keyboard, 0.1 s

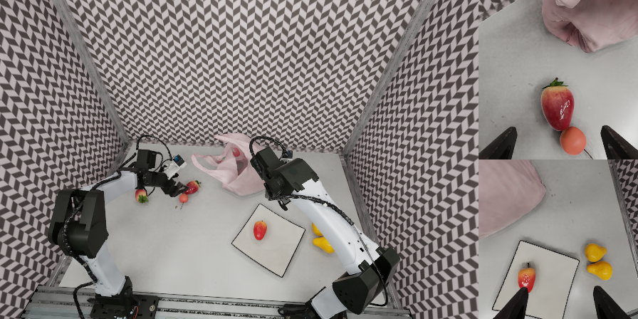R 164 611 412, 30 82 49, 95 -20 -25, 63. L -225 782 562, 56 71 43, 63 -3 -77, 80. Camera 881, 2 75 66, 100 -2 0

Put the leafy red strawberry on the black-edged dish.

L> s1
